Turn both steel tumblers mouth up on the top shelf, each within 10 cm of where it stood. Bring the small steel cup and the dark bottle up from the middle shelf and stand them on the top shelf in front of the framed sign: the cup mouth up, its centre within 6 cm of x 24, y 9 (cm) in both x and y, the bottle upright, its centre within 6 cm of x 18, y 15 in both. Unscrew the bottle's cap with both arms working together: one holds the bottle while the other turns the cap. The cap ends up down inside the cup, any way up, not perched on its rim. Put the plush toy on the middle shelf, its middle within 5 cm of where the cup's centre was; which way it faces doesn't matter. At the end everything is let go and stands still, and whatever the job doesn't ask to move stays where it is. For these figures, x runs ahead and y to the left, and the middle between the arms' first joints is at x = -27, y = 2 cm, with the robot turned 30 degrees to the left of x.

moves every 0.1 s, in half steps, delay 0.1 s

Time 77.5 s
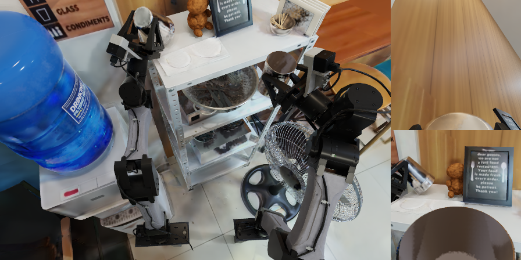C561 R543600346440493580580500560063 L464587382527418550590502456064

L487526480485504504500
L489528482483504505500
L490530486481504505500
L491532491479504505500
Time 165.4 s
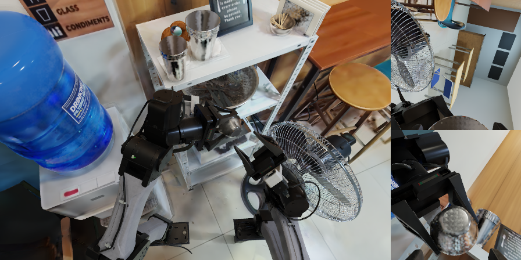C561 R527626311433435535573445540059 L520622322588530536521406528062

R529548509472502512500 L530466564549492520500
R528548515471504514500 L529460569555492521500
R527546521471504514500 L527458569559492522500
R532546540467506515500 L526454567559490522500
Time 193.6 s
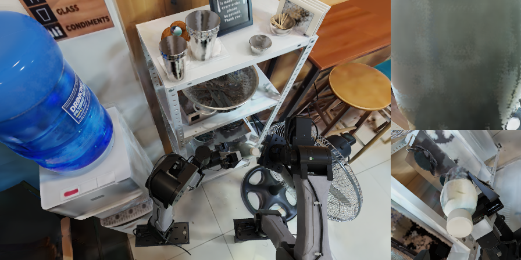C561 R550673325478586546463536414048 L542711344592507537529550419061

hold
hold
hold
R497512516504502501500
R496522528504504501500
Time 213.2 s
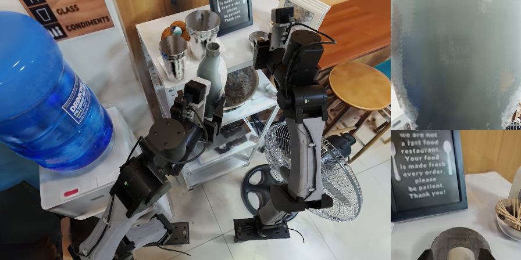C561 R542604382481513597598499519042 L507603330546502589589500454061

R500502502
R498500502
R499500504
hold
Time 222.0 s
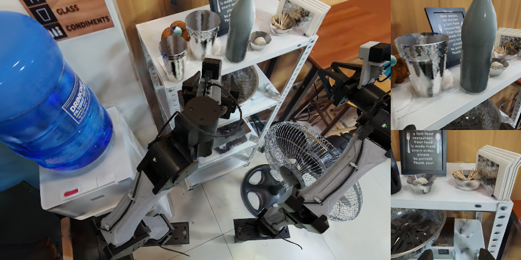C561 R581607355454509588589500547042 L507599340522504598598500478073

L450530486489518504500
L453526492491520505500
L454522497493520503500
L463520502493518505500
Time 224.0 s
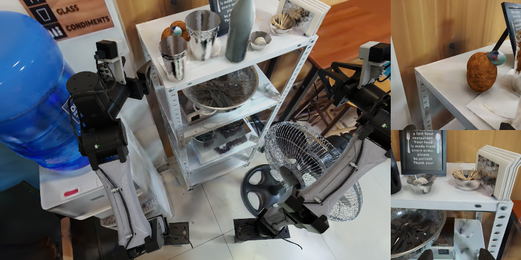C561 R581607355454509588589500547042 L459603359528504596596497472073

L522480566515524504500
L517486557512520504500
L527490545510522504505
L533484532510524504505
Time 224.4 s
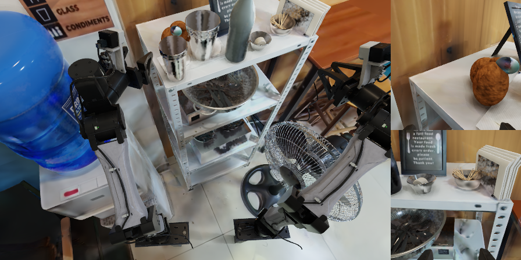C561 R581607355454509588589500547042 L459603369535502594594498465074

L536482526510526504500
L532486525508524501500
L531492523506522501500
L527496521504518501500
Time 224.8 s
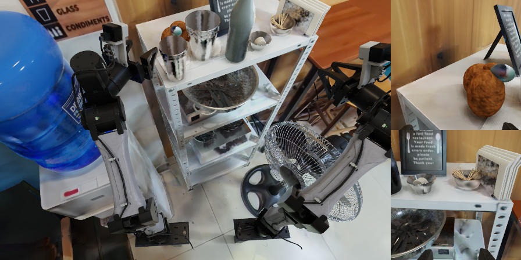C561 R581607355454509588589500547042 L462602372543500590590500457078

L523494520504518501500
L519494519504518501500
L517496523504518501500
L515500521502516500500
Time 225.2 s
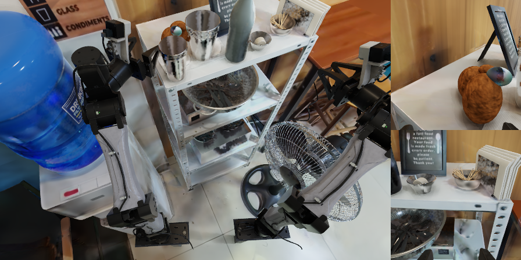C561 R581607355454509588589500547042 L463602374548500588588500452078

L512498516502512500500
L511498510502508500500
L509496506502506500500
L509496506502506500500
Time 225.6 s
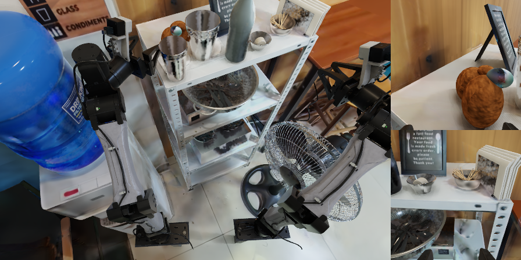C561 R581607355454509588589500547042 L464603376551500586586500449078

L509496506502506500500
L507500507
L505502507
L503504507
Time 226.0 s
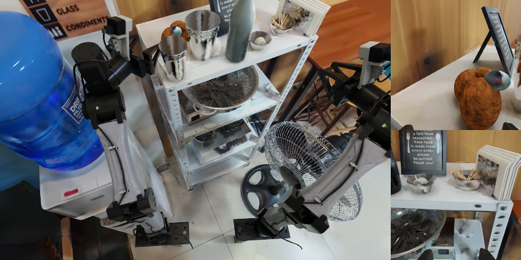C561 R581607355454509588589500547042 L465602377553499585585500447078

hold
hold
hold
hold
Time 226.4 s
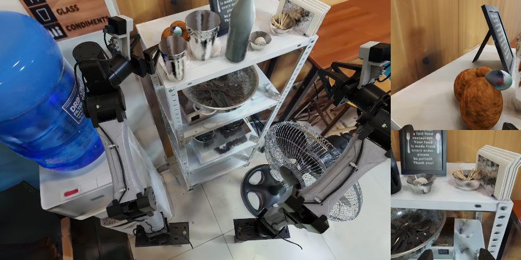C561 R581607355454509588589500547042 L465602377553500585585500447078

hold
L510502500500508500500
L520504499500516502500
L526506502500520502500
L525510506500522502500
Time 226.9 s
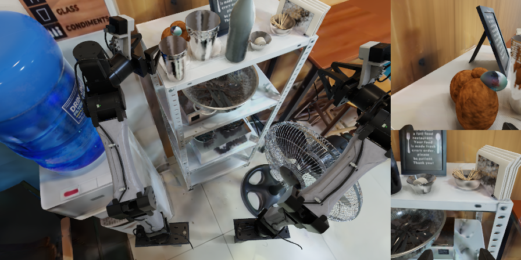C561 R581607355454509588589500547042 L467602377557499582582501443078

L525512508498520502500
L525512508498520502500
L525510508500520502500
L525514508498520502500
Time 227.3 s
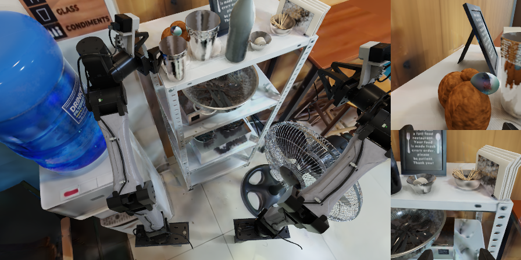C561 R581607355454509588589500547042 L471603379565500576576501435078

L525514518498516502500
L528514529498514502500
L527514533498508500500
L523516532
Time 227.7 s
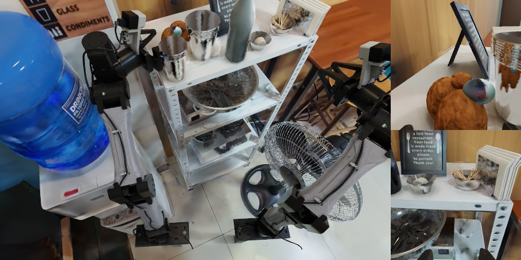C561 R581607355454509588589500547042 L475604382571499570570501429078

L518516529496498499500
L508508524
L505508519498494500500
L501508520498492500500
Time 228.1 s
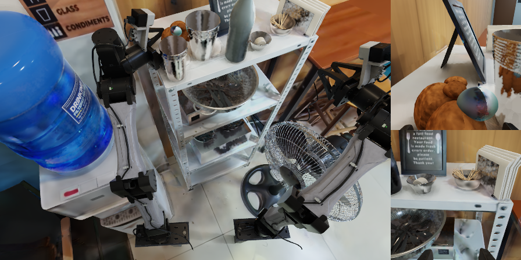C561 R581607355454509588589500547042 L480605384574499567567501426078

L504510523498492500500
L506510525498492500500
L506510525498492500500
L499508520498492500500
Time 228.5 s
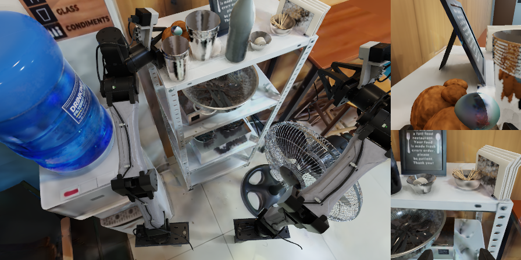C561 R581607355454509588589500547042 L482605386575499567567501425078

L493508517498492502500
L492508515498492502500
L492508515498492502500
L492514515494492499500
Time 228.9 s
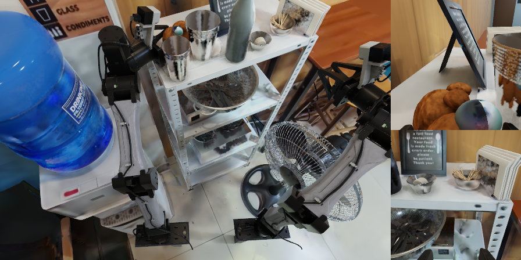C561 R581607355454509588589500546042 L483604386574498567567502426078

L492516515494492499500
L492516513494494501500
L494516511494496501500
L495514507
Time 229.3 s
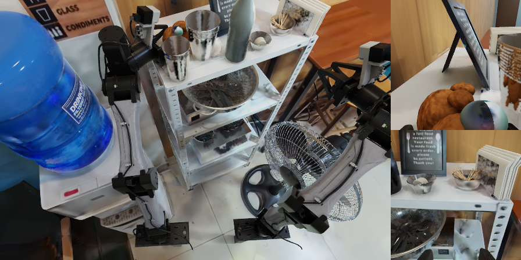C561 R581607355454509588589500546042 L482605387573499569569502427078

L497508504
hold
L499494496
L501494496
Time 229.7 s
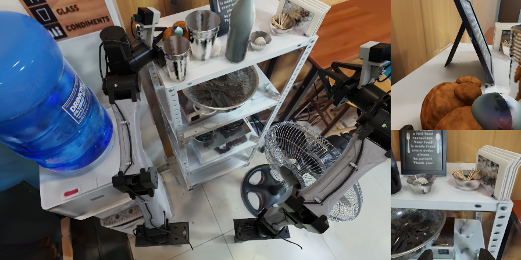C561 R581607355454509588589500546042 L482607389572501569569500428078

L501494496
hold
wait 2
L500498500502500500495
L500498498502500500495
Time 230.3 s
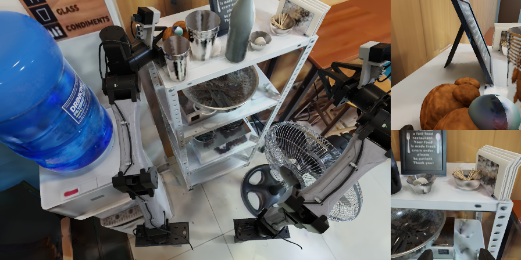C561 R581607355454509588589500546042 L482606388572501569569500428077

L500498498502500500494
L500500500500500500494
L500498500502500498494
L500500500500500500494
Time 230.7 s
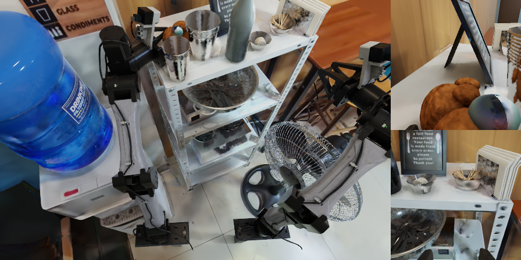C561 R581607355454509588589500546042 L482606388572501569569500428068

L500500500500500500494
L501496496500500500494
L501498496500500500494
L501498496500500500494
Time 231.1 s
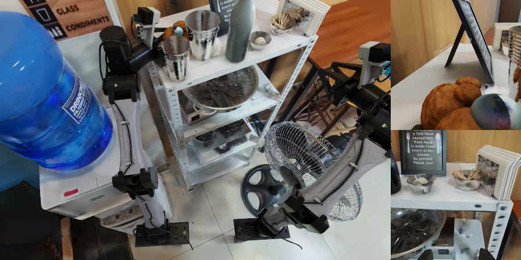C561 R581607355454509588589500546042 L482607388572501569569500428060

L500498498500500500494
L500498498500500500494
L500498498500500500494
L501498496500500500494
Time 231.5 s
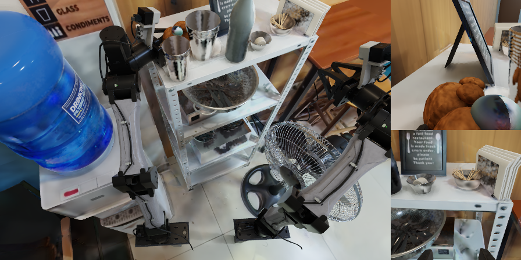C561 R581607355454509588589500546042 L482607388572501569569500428052

L500498498500500500494
L500498498500500498494
L500498498500500500494
L500498498500500500495
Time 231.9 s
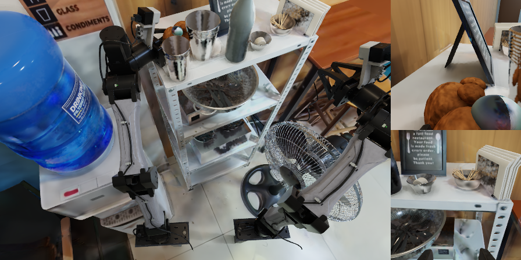C561 R581607355454509588589500546042 L482607389572501569569500428047

L500498498500500500495
L491486493502502498529
L482476487505502497529
L478470486507502495517
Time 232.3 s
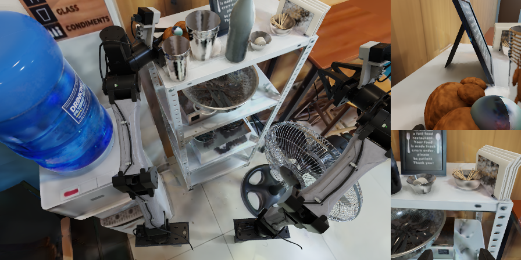C561 R581607355454509588589500546042 L482607389572501569569500428059

L476470488505500495500
L482474489505502495500
L492478489505502497500
L497486491
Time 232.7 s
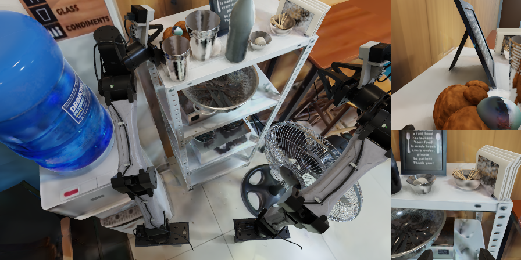C561 R581607355454509588589500546042 L479604388571499570570500429076

L499488492
L497488491
L497488491
L499490494
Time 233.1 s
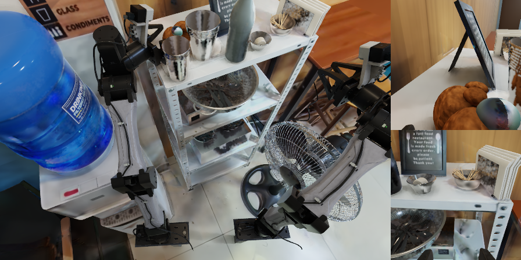C561 R581607355454509588589500546042 L479604388571498570570499429076

L499492494
L501492496
L501494496
L498494498
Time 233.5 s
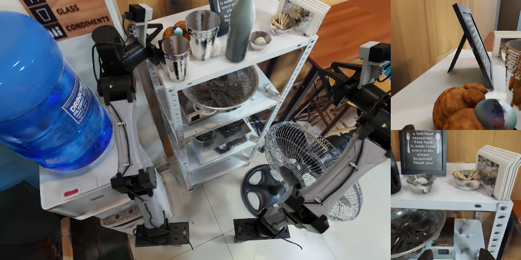C561 R581607355454509588589500546042 L479603387572497569569500428076

hold
hold
L499504504
L499508504
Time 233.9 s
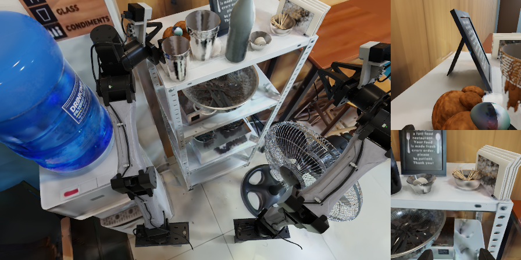C561 R581607355454509588589500546042 L479601386572496569569501428076

L499508504
L499508504
L499508504
L499508504
L499508504
L499508504
L499508504
L499506504
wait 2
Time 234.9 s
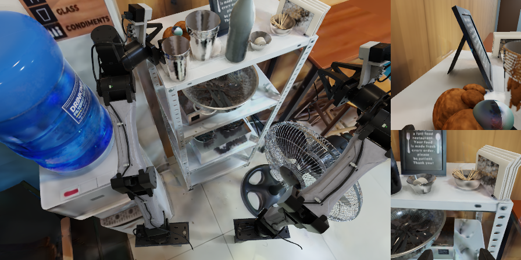C561 R581607355454509588589500546042 L479602387572497569569500428076

hold
L506506503
L509512506498498502500
L511512506
L512504500501498504500
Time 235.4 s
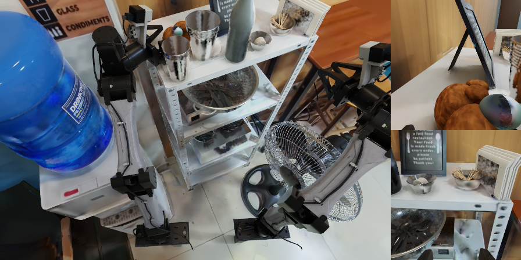C561 R581607355454509588589500546042 L478604388572498569569498428076

L516506501
L518504501
L518506501501500504500
L518502499503498507500
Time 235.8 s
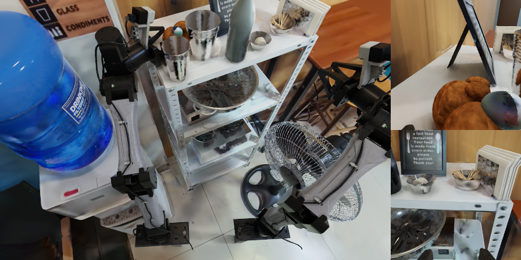C561 R581607355454509588589500546042 L480606389572499569569498428076

L515498496503498505500
L513498496
L509498497502498502495
L507496497502498502495
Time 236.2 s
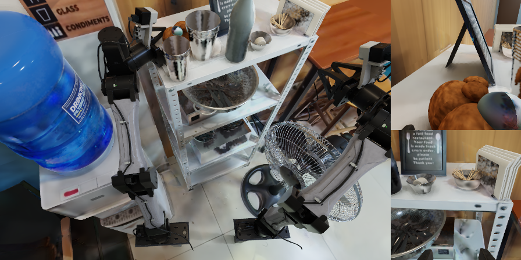C561 R581607355454509588589500546042 L481607389573500569569499427075

L509494495502498502494
L507494495502498502494
L507494495502498502494
L505492495502498502494
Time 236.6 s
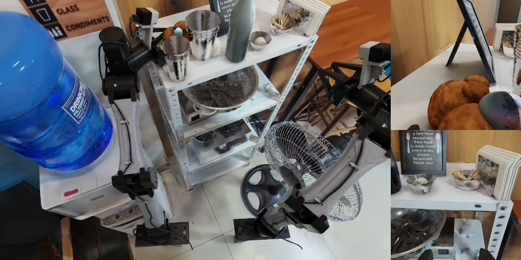C561 R581607355454509588589500546042 L481607389572500569569499428066

L503492492502500502494
L501492492502500500494
L501492496502500500494
L500494498502500500494
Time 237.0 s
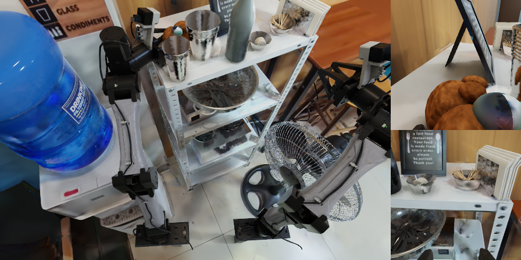C561 R581607355454509588589500546042 L482607389572501569569499428059

L500494498502500500494
L500496498502500500494
L500496500502500500494
L500496500502500500494
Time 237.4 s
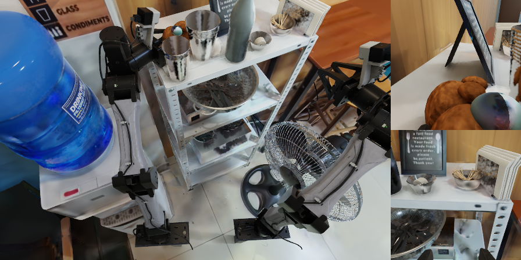C561 R581607355454509588589500546042 L482607388572501569569499428050

L500496500502500500494
L500498500502500500494
L500498500502500500494
L500500500502500500495
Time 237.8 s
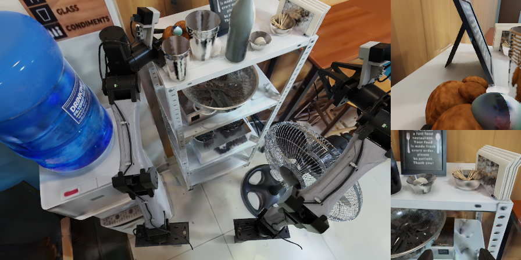C561 R581607355454509588589500546042 L482607388572501569569500428046

L500500500502500500507
hold
hold
hold
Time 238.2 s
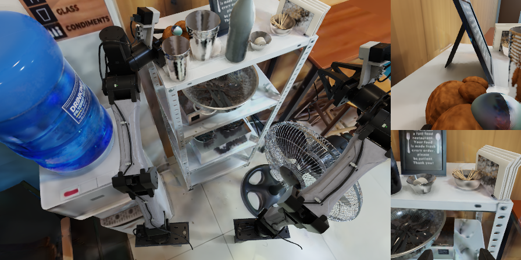C561 R581607355454509588589500546042 L482606388572501569569500428046

hold
hold
hold
hold
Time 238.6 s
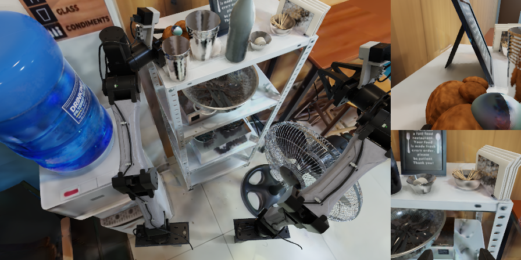C561 R581607355454509588589500546042 L482606388572500569569501428046

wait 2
L494492497502502498500
L489482492505502497500
L483478491505502497500
L482478489503502494500
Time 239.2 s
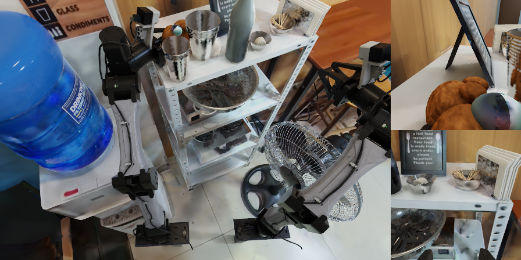C561 R581607355454509588589500546042 L482606388572499569569502428046

L480478489501502494500
L480478489501502494500
L486480488
L492482487
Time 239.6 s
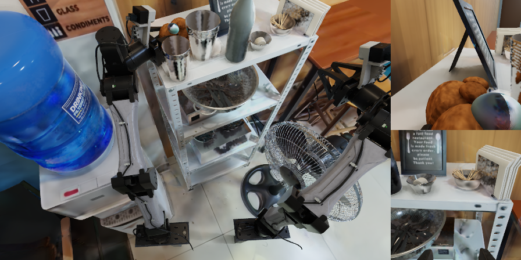C561 R581607355454509588589500546042 L479604388571498570570501429046

L496482487
L496486489
L496486489
L496486489
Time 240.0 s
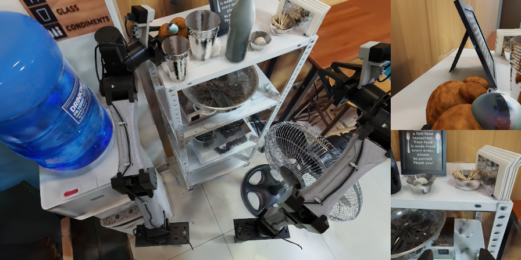C561 R581607355454509588589500546042 L479604388571497570570501429046

L495486491
L497494495
hold
L499512508
